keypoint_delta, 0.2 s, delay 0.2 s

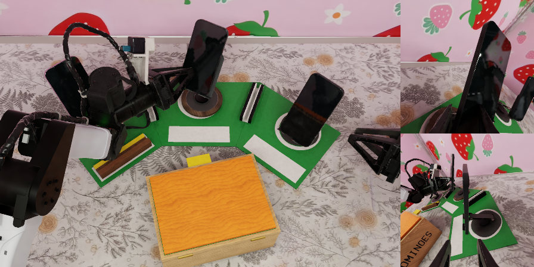R 293 651 395, -79 15 60, 59 46 66, 34. L -36 668 565, 81 1 59, 49 -56 -67, 32. Camera 759, 0 85 53, 100 0 0

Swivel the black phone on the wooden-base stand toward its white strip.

R500500500497498497503502503 L505494500504493493500498502
